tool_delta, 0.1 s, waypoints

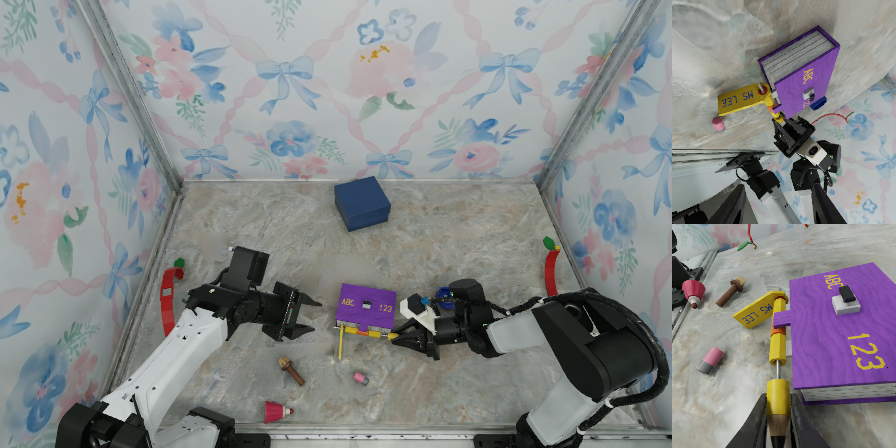R 136 847 344, -91 41 3, 14 25 96, 16. L -49 732 343, 73 66 18, 28 -53 80, 47. Camera 881, 0 78 62, 100 0 0

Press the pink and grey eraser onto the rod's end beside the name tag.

R500499500500499501493 L490483509511495542501
